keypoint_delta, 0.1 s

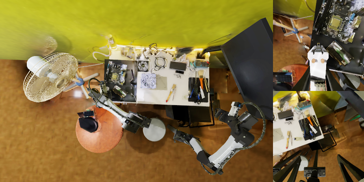R 583 910 -60, 15 89 43, 94 1 -35, 93. L -234 1093 81, -6 94 34, 99 1 16, 33. Camera 1834, 1 100 9, 100 -1 0

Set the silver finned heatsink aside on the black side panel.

L500509500474500495539501506
